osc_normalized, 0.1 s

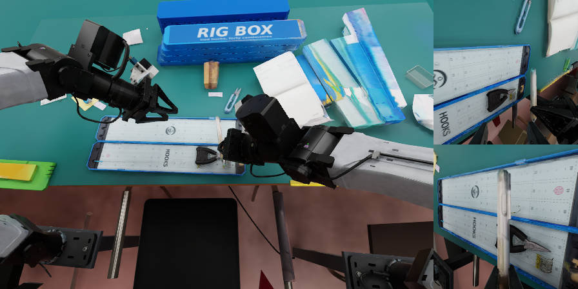R 253 -2 88, 27 63 -73, 10 -77 -63, 10. L 320 137 129, 7 -67 -74, 9 -73 68, 40. Camera 57 -23 568, 39 7 -92, 8 -100 -5

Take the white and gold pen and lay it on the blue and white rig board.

[0.003, 0.019, 0.007, 0.023, -0.002, -0.022, 1.00, -0.006, -0.019, 0.004, -0.017, 0.004, -0.013, 0.13]
